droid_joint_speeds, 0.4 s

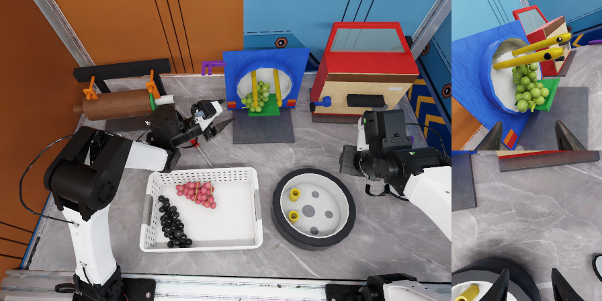R joints 7 72 51 -37 6 14, 313 -289 119, 50 -5 -86, -15 -99 -3, 47. L joints -19 122 58 63 38 25, 467 37 136, 54 -84 -3, -77 -48 -41, 56. Camera -5 -11 720, 50 7 -86, 3 -100 -6

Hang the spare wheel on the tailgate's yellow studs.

[0.06, -0.13, -0.08, -0.73, -0.14, 0.13, 0.54, 0.00, 0.00, 0.00, 0.00, 0.00, 0.00, 0.43]
